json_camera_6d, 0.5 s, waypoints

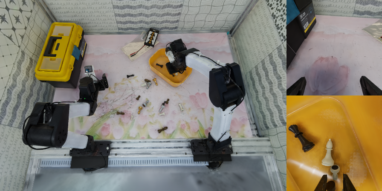R 172 -156 926, -11 8 99, 92 -37 13, 24. L -262 -105 862, -8 -67 74, 100 -10 2, 84. Camera 838, -2 -36 -93
{"right": {"position": [0.172, -0.156, 0.926], "rotation": [-0.378, -0.925, 0.036, 0.920, -0.371, 0.129], "gripper": 0.024}, "left": {"position": [-0.262, -0.105, 0.862], "rotation": [-0.057, -0.734, -0.677, 0.995, -0.095, 0.020], "gripper": 0.084}}

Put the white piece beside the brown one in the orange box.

{"right": {"position": [0.174, -0.159, 0.929], "rotation": [-0.377, -0.926, 0.020, 0.920, -0.372, 0.126], "gripper": 0.023}, "left": {"position": [-0.262, -0.106, 0.862], "rotation": [-0.057, -0.734, -0.677, 0.995, -0.095, 0.020], "gripper": 0.084}}
